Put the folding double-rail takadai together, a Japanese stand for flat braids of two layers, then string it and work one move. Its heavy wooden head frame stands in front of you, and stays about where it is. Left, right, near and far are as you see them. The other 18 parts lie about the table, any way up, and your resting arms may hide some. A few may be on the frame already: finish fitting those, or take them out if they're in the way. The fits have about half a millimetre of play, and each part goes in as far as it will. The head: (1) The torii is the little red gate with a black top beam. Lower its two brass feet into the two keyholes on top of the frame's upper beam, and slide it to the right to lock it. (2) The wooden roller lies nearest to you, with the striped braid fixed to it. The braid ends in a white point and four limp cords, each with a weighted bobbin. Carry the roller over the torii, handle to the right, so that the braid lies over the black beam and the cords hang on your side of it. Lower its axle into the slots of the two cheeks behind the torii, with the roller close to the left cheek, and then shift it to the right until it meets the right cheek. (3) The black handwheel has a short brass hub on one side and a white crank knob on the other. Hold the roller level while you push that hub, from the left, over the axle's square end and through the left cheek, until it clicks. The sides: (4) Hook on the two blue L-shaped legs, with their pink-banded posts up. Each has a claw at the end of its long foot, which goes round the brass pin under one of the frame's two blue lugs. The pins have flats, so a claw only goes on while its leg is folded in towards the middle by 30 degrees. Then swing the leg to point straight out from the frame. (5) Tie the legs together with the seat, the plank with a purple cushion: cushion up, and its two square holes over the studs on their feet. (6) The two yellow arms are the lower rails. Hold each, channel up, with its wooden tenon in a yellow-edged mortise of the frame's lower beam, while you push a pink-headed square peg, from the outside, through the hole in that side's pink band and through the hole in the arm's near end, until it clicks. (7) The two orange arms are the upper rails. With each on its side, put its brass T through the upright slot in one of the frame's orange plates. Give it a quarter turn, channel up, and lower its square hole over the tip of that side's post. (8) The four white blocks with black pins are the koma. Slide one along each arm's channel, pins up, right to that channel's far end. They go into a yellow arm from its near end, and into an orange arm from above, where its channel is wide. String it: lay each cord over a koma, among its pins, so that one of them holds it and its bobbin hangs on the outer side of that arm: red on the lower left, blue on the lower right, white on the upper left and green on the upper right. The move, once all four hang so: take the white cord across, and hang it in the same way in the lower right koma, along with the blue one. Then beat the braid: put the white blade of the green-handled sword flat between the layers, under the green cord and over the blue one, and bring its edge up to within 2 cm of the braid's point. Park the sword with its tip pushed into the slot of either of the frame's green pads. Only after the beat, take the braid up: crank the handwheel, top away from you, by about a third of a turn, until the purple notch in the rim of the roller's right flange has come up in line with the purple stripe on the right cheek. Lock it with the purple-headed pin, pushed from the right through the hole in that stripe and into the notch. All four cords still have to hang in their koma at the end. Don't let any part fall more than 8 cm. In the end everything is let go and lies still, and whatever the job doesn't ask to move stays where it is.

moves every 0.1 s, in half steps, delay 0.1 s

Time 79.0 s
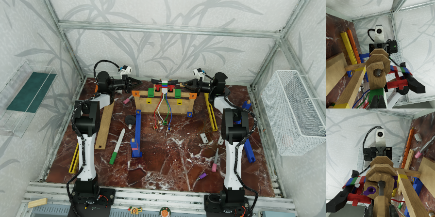C555 R526692426401499514501599516017 L473692428599496513499402481000

L510506499494502500500
L508506500494502500500
L508506500494502500500
L508506500494502500500
L508506500494502500500
L508506500494502500500
L507506499493502499500
L506508500493500499500
L503506500
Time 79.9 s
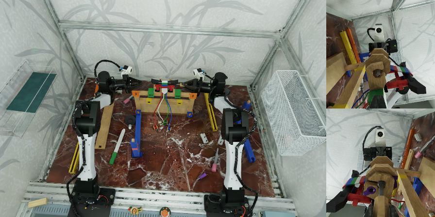C555 R526692426401499514501599516017 L474692428599496512498402482000

hold
hold
hold
L514476534496484504540
L529452568492468509540
